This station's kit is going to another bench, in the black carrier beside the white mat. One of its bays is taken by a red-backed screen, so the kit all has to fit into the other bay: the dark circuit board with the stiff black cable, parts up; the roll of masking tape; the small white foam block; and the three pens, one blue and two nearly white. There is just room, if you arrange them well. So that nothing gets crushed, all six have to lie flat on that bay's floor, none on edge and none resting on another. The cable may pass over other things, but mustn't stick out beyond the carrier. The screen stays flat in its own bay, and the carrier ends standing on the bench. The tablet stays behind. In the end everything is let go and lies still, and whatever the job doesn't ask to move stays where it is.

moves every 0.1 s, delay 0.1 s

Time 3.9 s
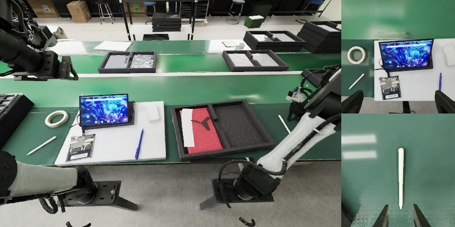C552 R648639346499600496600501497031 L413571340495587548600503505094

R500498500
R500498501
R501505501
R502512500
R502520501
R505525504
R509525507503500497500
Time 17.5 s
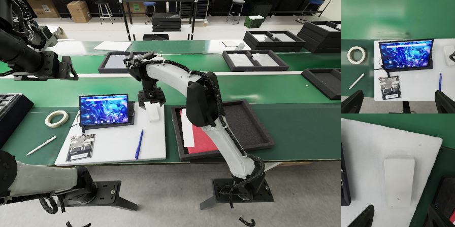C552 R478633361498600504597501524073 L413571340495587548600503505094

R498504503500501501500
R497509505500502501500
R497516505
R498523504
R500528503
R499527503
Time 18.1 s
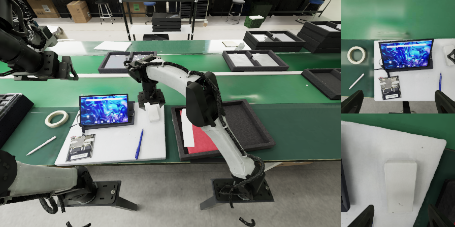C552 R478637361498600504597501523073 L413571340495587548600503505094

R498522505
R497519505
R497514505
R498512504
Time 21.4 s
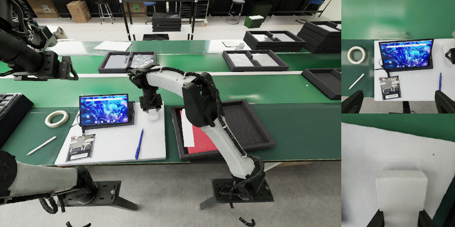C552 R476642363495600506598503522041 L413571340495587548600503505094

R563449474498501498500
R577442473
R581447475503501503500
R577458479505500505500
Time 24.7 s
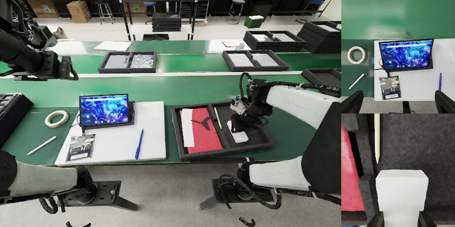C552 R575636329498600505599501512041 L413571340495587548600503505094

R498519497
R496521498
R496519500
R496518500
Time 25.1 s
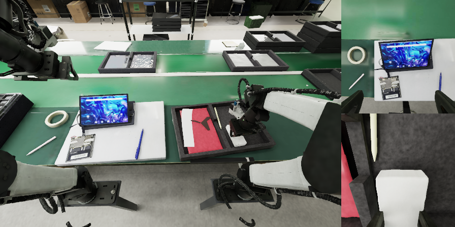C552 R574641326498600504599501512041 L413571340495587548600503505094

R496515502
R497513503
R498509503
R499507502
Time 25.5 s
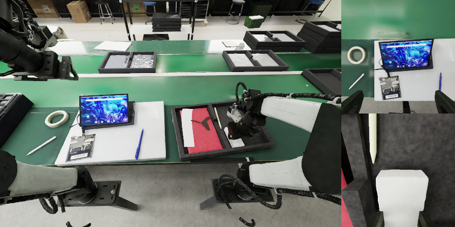C552 R574645326498600506599501513041 L413571340495587548600503505094

R499505501
R498505499
R498505499
R498505498
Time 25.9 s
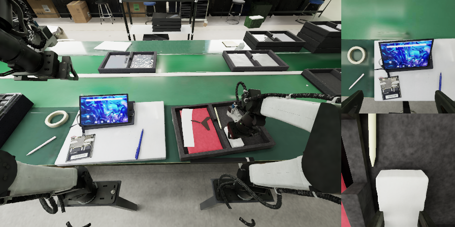C552 R574645327498600507599501513041 L413571340495587548600503505094

R499505499
R500502499
hold
hold
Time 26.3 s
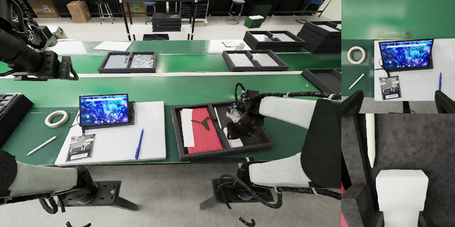C552 R573646327498600505599501512041 L413571340495587548600503505094

hold
R500500500500499500515
R500500500500499500515
R500500500500499500508
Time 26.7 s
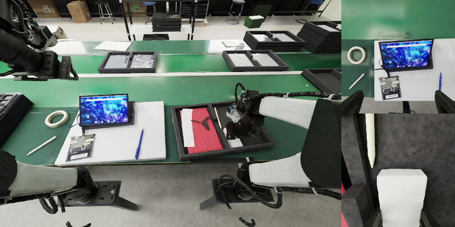C552 R573646327498600505599501512055 L413571340495587548600503505094

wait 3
R500488500
R500475499
R493453500
R486434500501500500500
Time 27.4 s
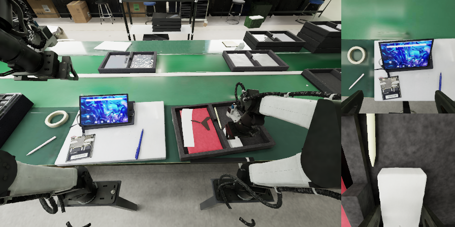C552 R573643327498600505599501512055 L413571340495587548600503505094

R460441495499502500500
R439459485495506501500
R425479477491509501492
R427485480492515499492
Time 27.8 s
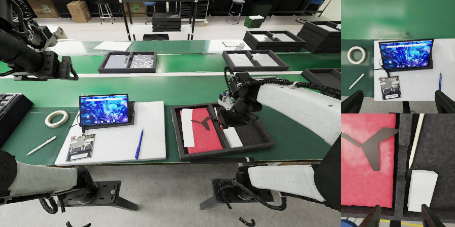C552 R552628328494600507598504521052 L413571340495587548600503505094

R430488488494518498491
R430490493495519497495
R430490495497519497493
R429490496498519497500
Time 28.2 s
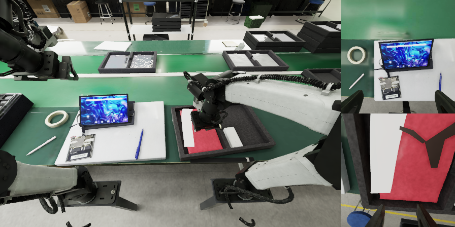C552 R525626324494600501599506515042 L413571340495587548600503505094

R429491497498518497494
R430492497498517497500
R431494497498516496500
R433496496497514496500
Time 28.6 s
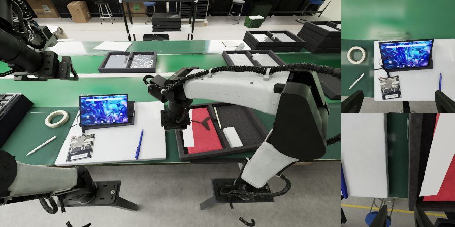C552 R500625323493600499600507507037 L413571340495587548600503505094

R439497496497513495500
R446499495497512495500
R456501494497511494500
R463503493496510494500
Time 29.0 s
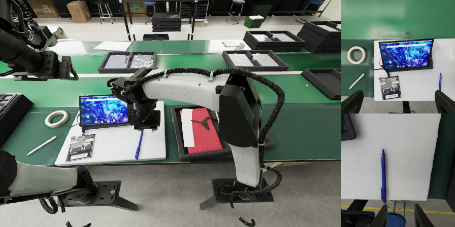C552 R472626322492600499600508499037 L413571340495587548600503505094

R477511494496508494500
R489518494497507493500
R501520494497505493500
R503517496498504495500
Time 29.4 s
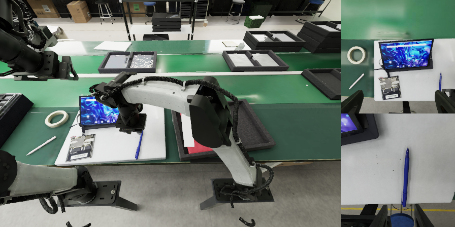C552 R464630321494600498600506494037 L413571340495587548600503505094

R504510498498503496500
R504507499499502497500
R504506500499502497500
R504506500499502497500
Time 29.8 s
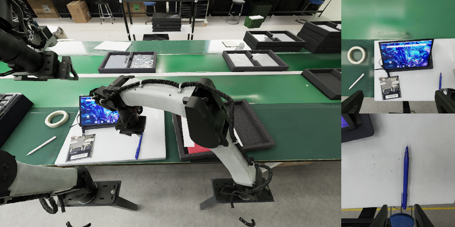C552 R464632321495600497600505493037 L413571340495587548600503505094

R504506500499502497500
R504506500499502497500
R504505500499502498500
R503503500
R503501500
R503501500
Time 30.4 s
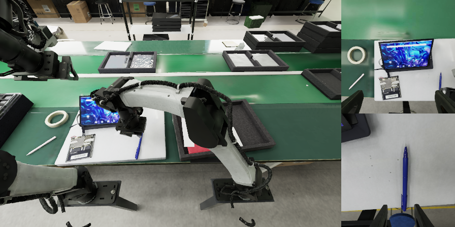C552 R464633321496600496600503491037 L413571340495587548600503505094

R503501500
R503501500
hold
hold
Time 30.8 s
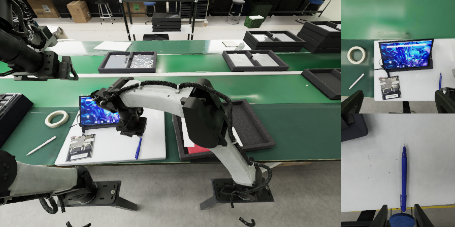C552 R465634320497600496600503491037 L413571340495587548600503505094

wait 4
R500498500
R502503498500499500500
R505508497500498500500
R503514498
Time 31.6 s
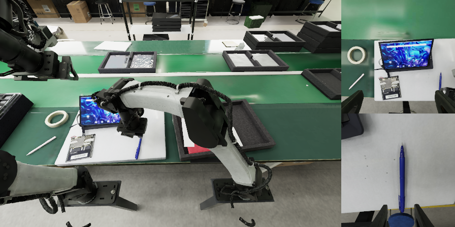C552 R467637319501600494600499491037 L413571340495587548600503505094

R497512501502498504500
R490508504503498506500
R489508506503498507500
R488506506503498507500
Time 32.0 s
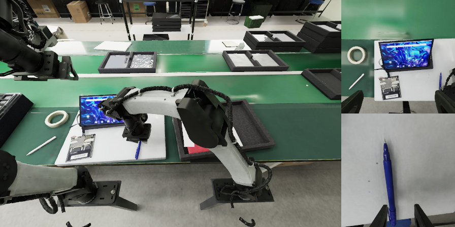C552 R469643318503600493600497491037 L413571340495587548600503505094

R489507505503498506500
R489505505503498506500
R490504505503498505500
R491501505502498505500
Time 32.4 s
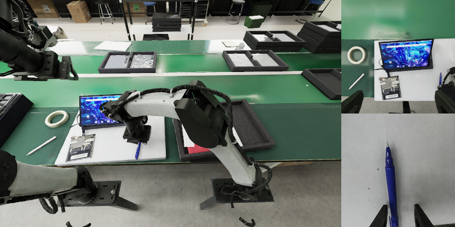C552 R469646319501600494600498491037 L413571340495587548600503505094

R491499504502498504500
R492498504502498504500
R492498504502498504500
R492498504502498504500
R492498504502498504500
R493498503502498503500
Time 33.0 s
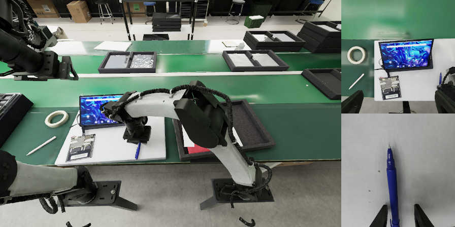C552 R468647319501600494600499491037 L413571340495587548600503505094

R495498503502499503500
R496498502
R500498501
R500497500
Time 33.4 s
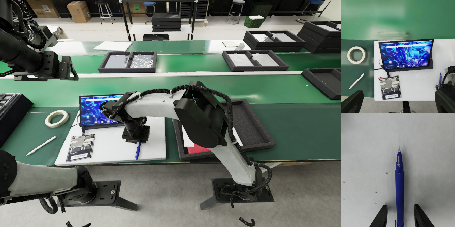C552 R467647320498600496600502492036 L413571340495587548600503505094

R501497500
R501497500
R500497500
R500497501
R500497501
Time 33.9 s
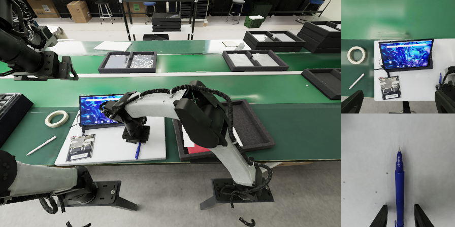C552 R467647320498600496600502492036 L413571340495587548600503505094

R500497500
R500497500
R500497500
R500498501500500500469
R500498501500500500469
R500498500500500500486
hold
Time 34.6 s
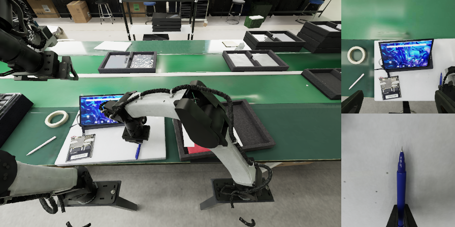C552 R467647320498600496600502492009 L413571340495587548600503505094

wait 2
R501485501
R502471501
R521457506500499499500
R541447510500498498500
R569454515500497495500
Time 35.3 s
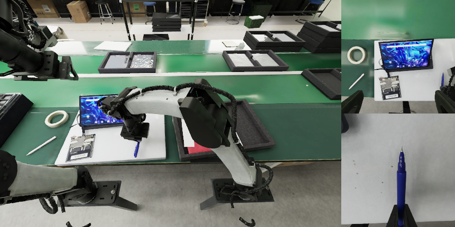C552 R467639320495600497600505494009 L413571340495587548600503505094

R588469520499496491500
R598486521498495488500
R595494520498493489500
R593498519498492490500
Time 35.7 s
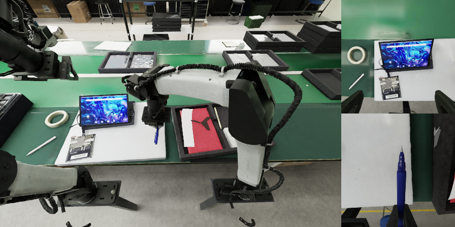C552 R491627328497600499600503494009 L413571340495587548600503505094

R591498519498491491500
R590500520499490491500
R590504520498489491500
R589507519498488491500
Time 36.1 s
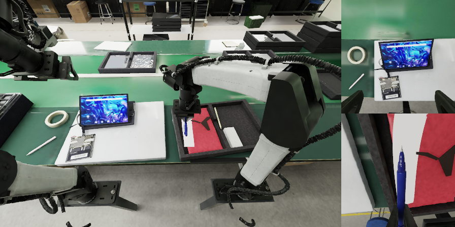C552 R525625337504600499600496497009 L413571340495587548600503505094

R587508521498488492500
R586508522499488493500
R584508525500487494500
R583508526500487494500
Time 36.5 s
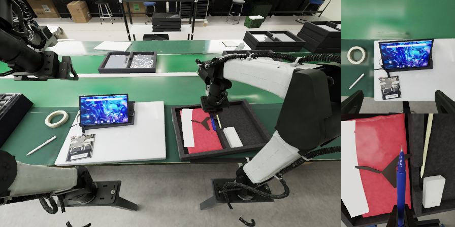C552 R554626344511599498599489501009 L413571340495587548600503505094

R582507526500487494500
R577507526500487494500
R573508527499487494500
R564510528499488495500
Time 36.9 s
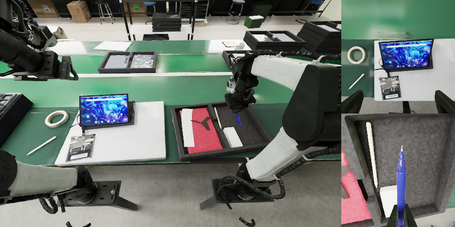C552 R578626349515599499599485506009 L413571340495587548600503505094

R558512528499489496500
R545520523499491497500
R534527520499493498500
R520530515499494498500
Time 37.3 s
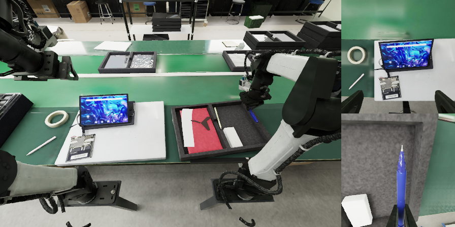C552 R595628354519598499597482513009 L413571340495587548600503505094

R512529512500496499500
R507524508
R505521504
R505518503
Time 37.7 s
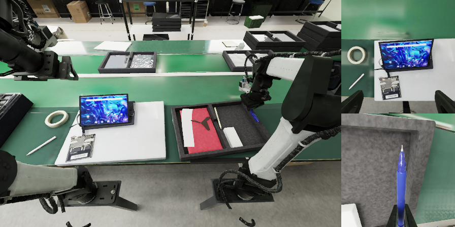C552 R598632357520598503596480517009 L413571340495587548600503505094

R504518501497501501500
R504518500496501501500
R503516499497501501500
R502509499
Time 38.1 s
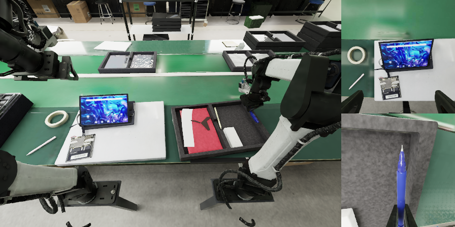C552 R599635357520598501597480517009 L413571340495587548600503505094

R501502500
hold
hold
hold
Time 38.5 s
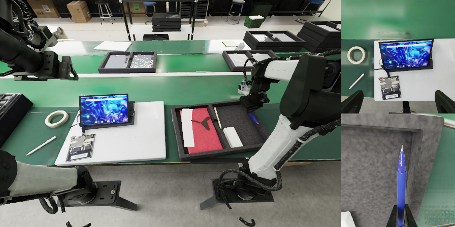C552 R599636357520598500597481517009 L413571340495587548600503505094

hold
R501506500
R503512499
R504519501
R504524503
R504523506
R503520508
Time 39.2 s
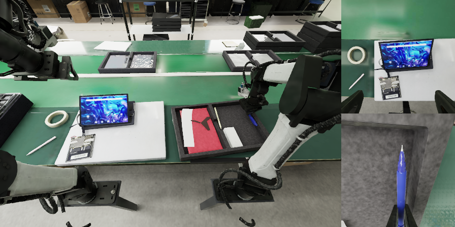C552 R600642357520598499597481517009 L413571340495587548600503505094

R502515506
R501512504
R500508501
R500506500
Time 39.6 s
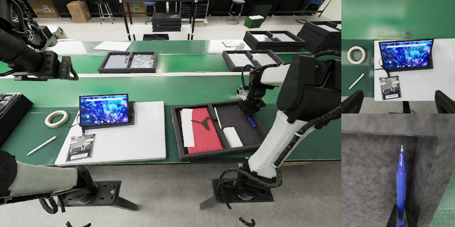C552 R601646359520598500597480517009 L413571340495587548600503505094

R500504499
R499504499
R499504498
R498504498
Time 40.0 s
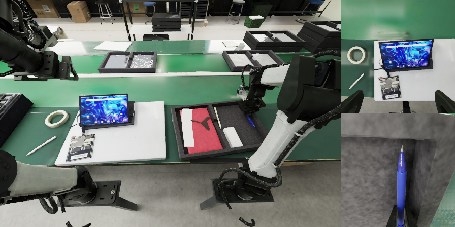C552 R601646360520598501597480517009 L413571340495587548600503505094

R498503498
R499502498
hold
hold
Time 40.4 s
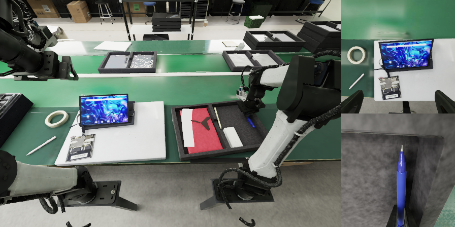C552 R601647359520598500597480517009 L413571340495587548600503505094

hold
hold
R499499501500500500507 L492509503498500500494
R499499501500500500507 L483517505495500500494
